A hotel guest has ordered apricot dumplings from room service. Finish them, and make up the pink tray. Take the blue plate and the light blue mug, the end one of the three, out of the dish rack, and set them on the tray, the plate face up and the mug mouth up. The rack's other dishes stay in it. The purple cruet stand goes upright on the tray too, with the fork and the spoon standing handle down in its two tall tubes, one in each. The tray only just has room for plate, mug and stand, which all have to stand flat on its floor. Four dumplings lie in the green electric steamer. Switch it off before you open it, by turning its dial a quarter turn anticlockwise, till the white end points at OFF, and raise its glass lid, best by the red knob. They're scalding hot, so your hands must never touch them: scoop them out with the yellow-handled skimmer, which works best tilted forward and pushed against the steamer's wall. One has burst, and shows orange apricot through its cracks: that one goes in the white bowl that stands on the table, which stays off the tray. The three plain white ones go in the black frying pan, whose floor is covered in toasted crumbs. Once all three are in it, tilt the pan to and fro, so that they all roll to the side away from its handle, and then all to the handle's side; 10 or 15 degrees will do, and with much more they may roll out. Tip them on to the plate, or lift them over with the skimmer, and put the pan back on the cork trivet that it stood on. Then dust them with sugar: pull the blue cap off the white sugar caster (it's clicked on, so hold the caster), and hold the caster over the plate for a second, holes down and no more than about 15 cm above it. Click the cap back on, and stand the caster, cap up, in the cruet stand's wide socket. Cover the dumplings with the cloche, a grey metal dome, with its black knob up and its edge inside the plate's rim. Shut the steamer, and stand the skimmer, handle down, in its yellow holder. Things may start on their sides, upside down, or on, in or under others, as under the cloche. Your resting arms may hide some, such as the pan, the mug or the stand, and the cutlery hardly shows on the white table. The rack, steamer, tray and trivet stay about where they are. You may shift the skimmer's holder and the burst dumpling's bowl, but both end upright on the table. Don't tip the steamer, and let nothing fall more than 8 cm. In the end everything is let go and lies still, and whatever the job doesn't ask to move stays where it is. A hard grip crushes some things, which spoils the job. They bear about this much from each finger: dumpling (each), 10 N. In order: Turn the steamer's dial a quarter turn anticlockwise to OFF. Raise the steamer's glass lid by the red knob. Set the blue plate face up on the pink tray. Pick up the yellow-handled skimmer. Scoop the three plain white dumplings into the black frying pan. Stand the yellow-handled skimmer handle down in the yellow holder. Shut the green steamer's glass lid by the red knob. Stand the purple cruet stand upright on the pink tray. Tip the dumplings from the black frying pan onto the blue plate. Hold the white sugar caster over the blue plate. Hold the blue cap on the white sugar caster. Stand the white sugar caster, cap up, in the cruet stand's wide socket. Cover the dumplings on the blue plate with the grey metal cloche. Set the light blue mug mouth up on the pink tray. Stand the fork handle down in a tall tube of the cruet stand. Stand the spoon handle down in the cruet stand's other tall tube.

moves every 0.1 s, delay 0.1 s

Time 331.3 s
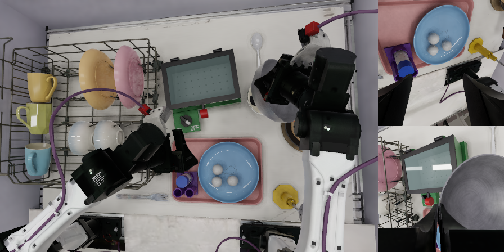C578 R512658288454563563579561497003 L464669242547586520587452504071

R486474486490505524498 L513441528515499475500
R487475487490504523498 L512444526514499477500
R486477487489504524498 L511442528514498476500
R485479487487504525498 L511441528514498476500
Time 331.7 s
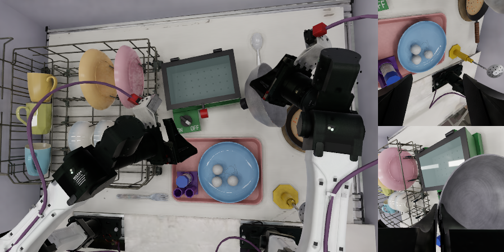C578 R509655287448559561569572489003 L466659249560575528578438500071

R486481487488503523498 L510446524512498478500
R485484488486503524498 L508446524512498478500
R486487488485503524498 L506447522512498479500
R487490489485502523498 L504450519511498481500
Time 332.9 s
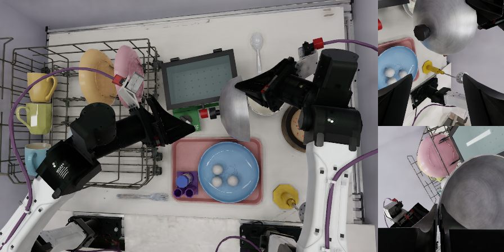C578 R501652285427546550522586453003 L469646260574555539561421496071

R491489488471500532498 L499476502506500494500
R492489488470500532498 L499483501504500496500
R494488488469500532498 L500492501
R496488487469499531498
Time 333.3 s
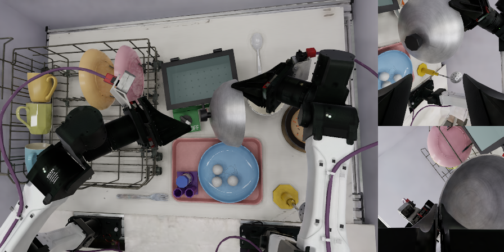C578 R498651284419539544503578438003 L469639260577548541556418492071

R498490488470499529498 L501502502
R499493489472498526498 L501502502
R500494489477498522498 L501502502
R500493490482498517498 L501502501
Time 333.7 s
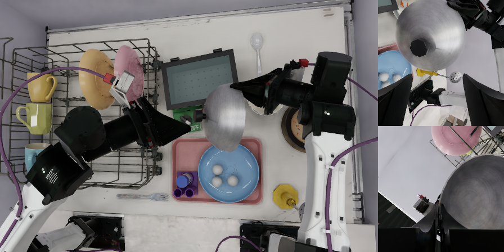C578 R498652284414533540491566426003 L469639260577548541556418492071

R500491490486498514498 L501502501
R501490490488498513498 L501502501
R501490490488498512498 L501502501
R501491489488497512498 L501503501
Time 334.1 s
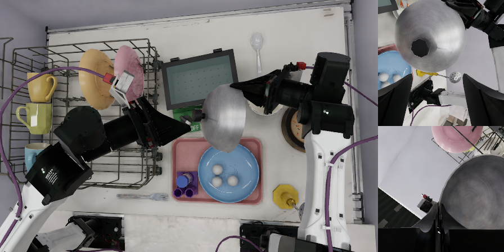C578 R498652284414532539489564424003 L469639260577548542556417491071

R500492489489497511498 L501504501
R499493491491497509498 L500505501
R498495493494498507498 L500504500
R498496496497498504498 L499502500
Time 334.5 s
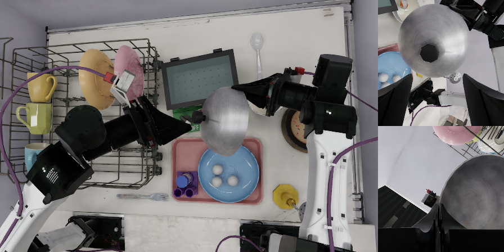C578 R498650282411528536485556419003 L469639261577548541556418492071

R499498498
hold
hold
hold
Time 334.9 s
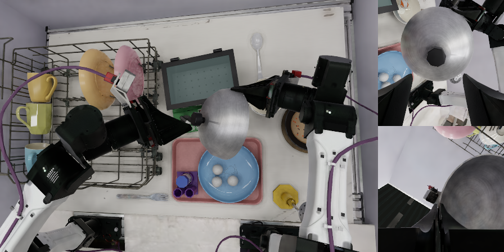C578 R498650281410526534484553417003 L469639261577549541556418492071

hold
hold
L507498504507504498487
L514497508513507497487
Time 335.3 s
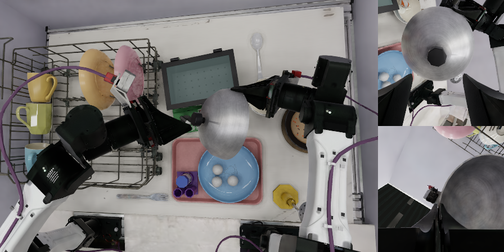C578 R498650281410526534484554417003 L469639261577549541556418492068

L518501510515509497490
L519506510515510498500
L517510507513509499500
L513509504510507499500
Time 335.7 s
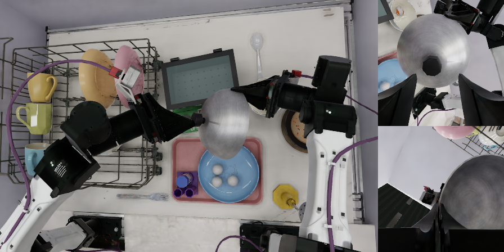C578 R498650281410526534485554418003 L473640264580543541554418481059

L511509502508506499500
L510510502508506499500
L511512502507506500500
L510513501506506501500
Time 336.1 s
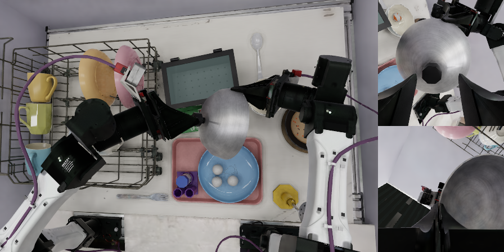C578 R498649281410526534485555418003 L475641266582540541552418475059

L509513500505505501500
L509511499505505501500
L508508498505505500500
L507508497504504500500
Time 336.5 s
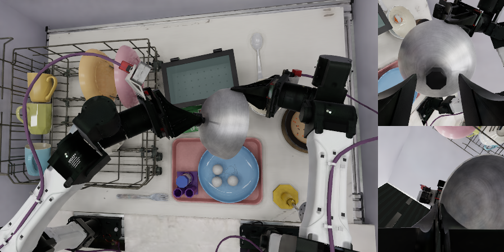C578 R498649281410526534485555418003 L476642267582540540552419473059

L506508497503504500500
L505507497503504500500
L505508496503503501460
L505508497503503501460
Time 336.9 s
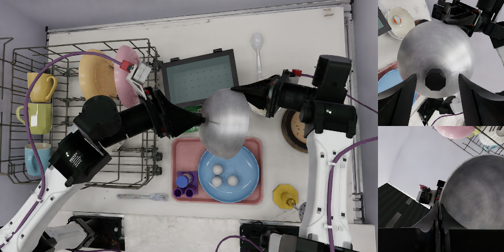C578 R498649281410526534485555418003 L476642267583539540552419472052

L504507497502503501460
L504504496502502501471
L504504496501502501471
L503504496501502501471
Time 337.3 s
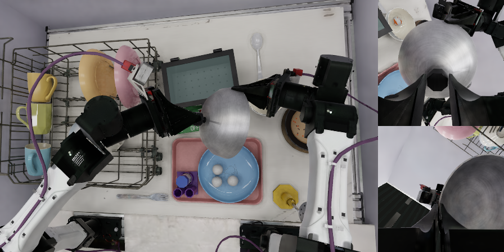C578 R498649281410526535485556419003 L476643267583538540551420470030

L503503496
L502503496
L502503496
L502503496
L502503496
L502503496
L502503496
L501503496
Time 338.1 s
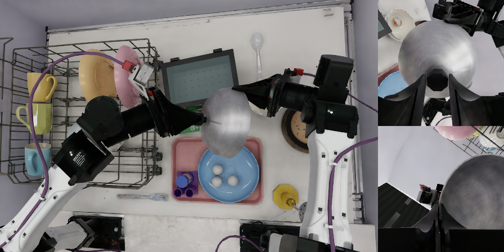C578 R498649281410526535485556419003 L477644267583538540551420469030

L501503497
L501502497
L500502498
hold
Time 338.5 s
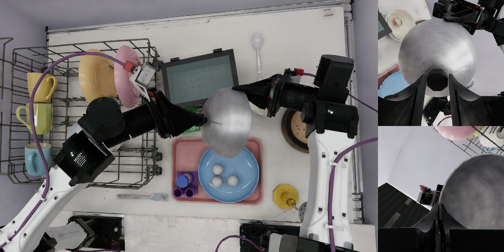C578 R498649281410526535485556419003 L477644267583538540552421467030

hold
R499500499499500500520
R499500499499500500520
R499500500500500500517
R499499500503499499500 L496495505498498498490
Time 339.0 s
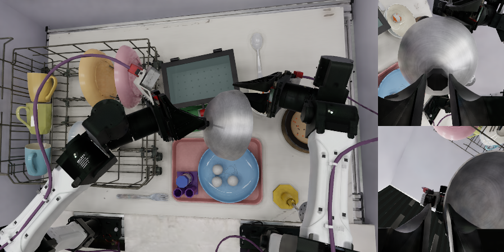C578 R499650281410527535483552416022 L478646264584540537552422467030

R499499500504499499500 L494493509499497498490
R499499500505499499500 L494493509499497498490
R499499500504499499500 L495493508499497498490
R507498492503498499500 L497493506500497498490
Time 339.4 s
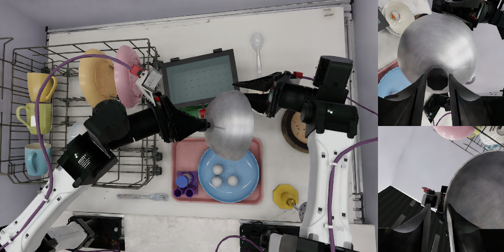C578 R498650281410527535483552416022 L478646264584540536552421467030

R514497486502498500500 L497493506500497498490
R516497484500498500500 L498493506501497498490
R520498488 L498493506502497499490
R521499492498500502500 L498493506502497499490
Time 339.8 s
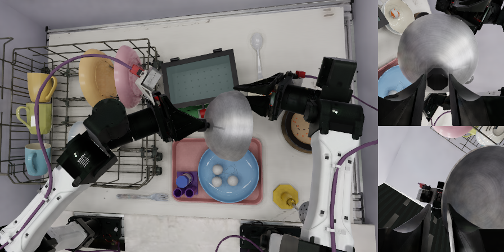C578 R500647278410528533487556418022 L478646264584540536552420469030

R520500495498501503500 L499493505503498499490
R518500495498501503500 L500493504503499499490
R516500495498501503500 L501492503503499498490
R514500497498501503500 L502491502503500498490
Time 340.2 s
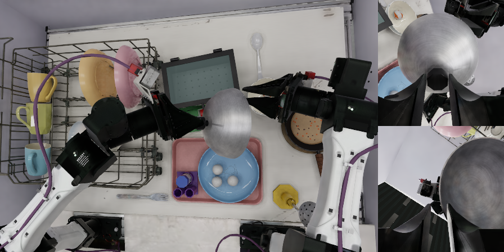C578 R504646278410528534487557419022 L477647265583541538553421470030

R514501497497501503500 L502491501503500498490
R515500498497501503500 L502491500502501498490
R513501498497501503500 L502492500502501498490
R510503498497501503500 L502493500
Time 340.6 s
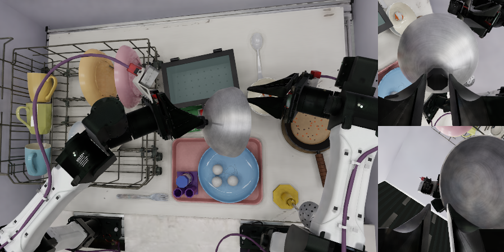C578 R507645277410528534487558419022 L477646265583541538553421470030

R507504497497501504500 L502496499
R506503498497501504500 L501497499
R506503499497501504500 L501497499
R506504499497501503500 L501498499
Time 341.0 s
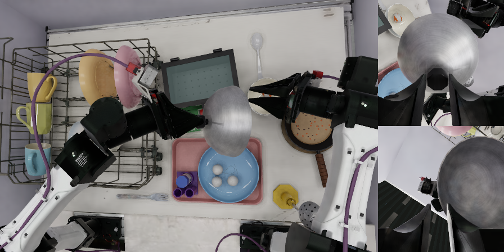C578 R508645277410528534487557419022 L477645266583540539552420469030

R505505499497501503500 L501498499
R503505499497500502500 L501499499
R501504499
R500504499
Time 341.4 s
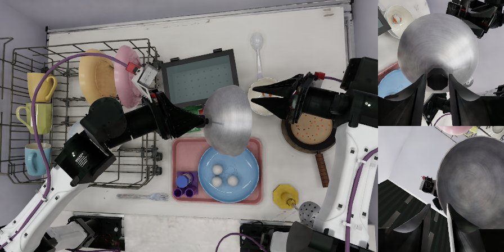C578 R509646277410526534485556418022 L478645266584539539552420469030

hold
hold
hold
hold
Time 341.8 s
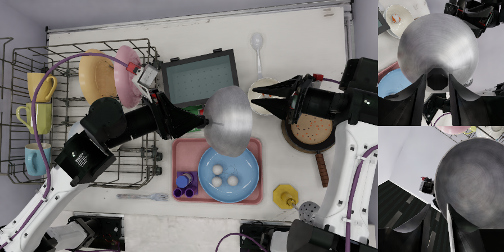C578 R509646277410526534485555418022 L478645265584539538551420468030

R501507501506500493500 L494507493504504505490
R501514503511499486500 L488513486508508511490
R501521504516498480500 L482517479512511515490
R501526504518497476500 L476520472513513519490
R502529504519496473500 L479523467514514521490
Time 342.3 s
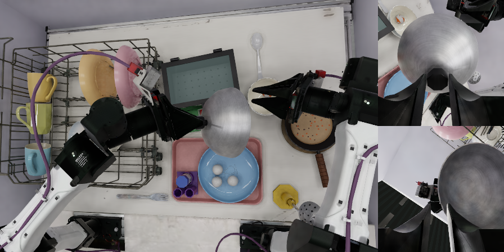C578 R509649277411530535490562422022 L476647265583541537554426459030

R503528505520496472500 L484523463514514521490
R504527505521496471500 L495527460514515522490
R503527506521495470500 L501534459514515523490
R504524507521495470500 L502538461514515524490
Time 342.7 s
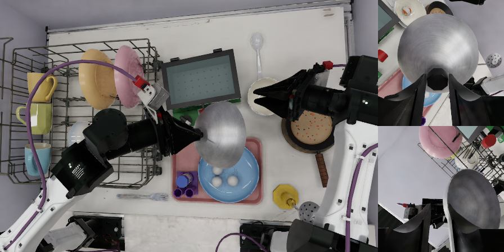C578 R511658279418544538508574433022 L476651255581549531557444439030

R506520508522494469500 L501539465514514525490
R508518509522494469500 L500541468514513526490
R511518510522494469500 L500543469514512526490
R512516512522494469500 L502545471514512526490
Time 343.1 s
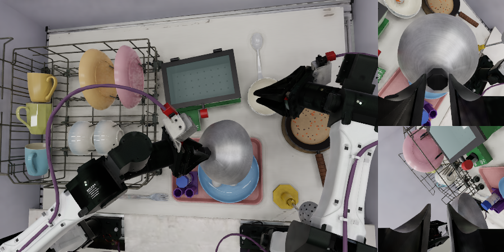C578 R513665281427555540530579446022 L481657244577558526553464424030

R514515513522494468500 L503545473514513526490
R515513514522494468500 L502545473514513527490
R517511515522495468500 L501541473514513527490
R519509516522495468500 L499540472512512526490
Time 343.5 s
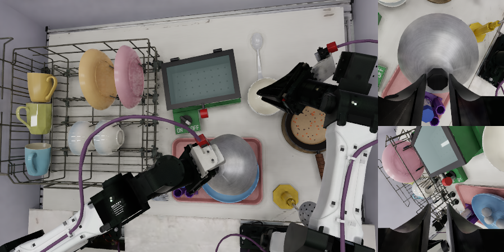C578 R517671283438564545551577461022 L486667234569569523546483413030

R521507518521495467500 L497540471509512526490
R523504520521495467500 L500541484505508523490
R524502521521495467500 L504541496503505522490
R525499521521495467500 L499532504502501517490
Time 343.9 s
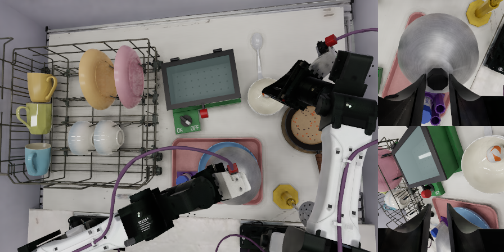C578 R521675286451571550570566475022 L492675226561577519537494407030

R526496521521496466500 L490523504502500514490
R527492522520496466500 L482514499501500512490
R526489522519497468500 L482507498502500509490
R522488519516498474500 L484506498502500508490
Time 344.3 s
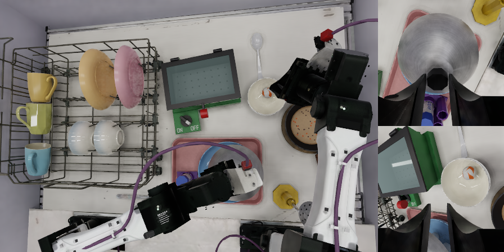C578 R527678289465575556586549488022 L494680228557580519537496407030

R521486517515499477500 L485507498502500508490
R519485516514500478500 L486507498501500508490
R517484515513500479500 L488506497500500506490
R514482514512500482500 L492504497500500504490
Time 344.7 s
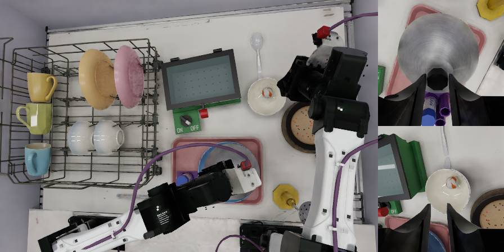C578 R531678292475576560593536494022 L491681228553582521537499407030

R513481514512500483500 L496501498
R514481513512500483500 L498500498
R514479514513501482500
R512479513513501483500
